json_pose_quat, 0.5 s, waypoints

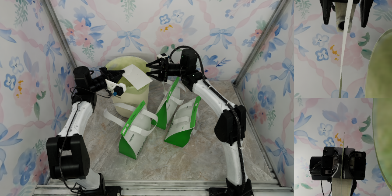R 460 82 379, 0 100 0, -1 0 -100, 47. L 438 207 379, 61 -79 0, -7 -5 -100, 0. Camera -143 84 899, 64 1 -77, 1 -100 0
{"right": {"position": [0.460, 0.082, 0.379], "rotation": [0.706, -0.708, 0.004, 0.005], "gripper": 0.047}, "left": {"position": [0.438, 0.207, 0.379], "rotation": [0.199, -0.257, 0.659, -0.679], "gripper": 0.000}}

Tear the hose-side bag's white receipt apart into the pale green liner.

{"right": {"position": [0.458, 0.133, 0.374], "rotation": [0.706, -0.708, 0.006, 0.008], "gripper": 0.046}, "left": {"position": [0.437, 0.207, 0.381], "rotation": [0.200, -0.255, 0.658, -0.679]}}
